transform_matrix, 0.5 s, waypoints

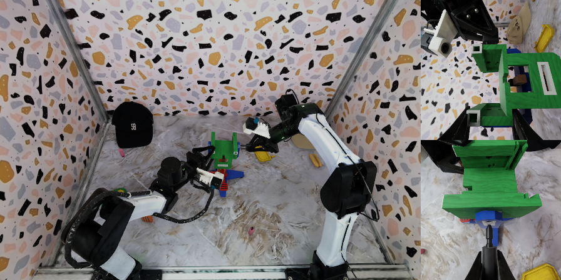R 385 -103 216, 3 70 -72, 100 -5 0, 13. L 358 42 218, 68 -73 1, 1 -1 -100, 46. Camera -139 70 867, 65 -3 -76, -2 -100 3
right matrix: 0.032 0.999 0.033 0.385 0.716 -0.046 0.696 -0.103 0.697 0.002 -0.717 0.216; gripper: 0.013
left matrix: -0.730 0.009 0.683 0.358 -0.683 -0.006 -0.730 0.042 -0.002 -1.000 0.010 0.218; gripper: 0.046

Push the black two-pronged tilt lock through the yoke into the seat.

right matrix: 0.033 0.999 0.032 0.385 0.716 -0.046 0.696 -0.098 0.697 -0.001 -0.717 0.216; gripper: 0.000
left matrix: -0.730 0.008 0.683 0.358 -0.683 -0.006 -0.730 0.042 -0.001 -1.000 0.010 0.218; gripper: 0.033
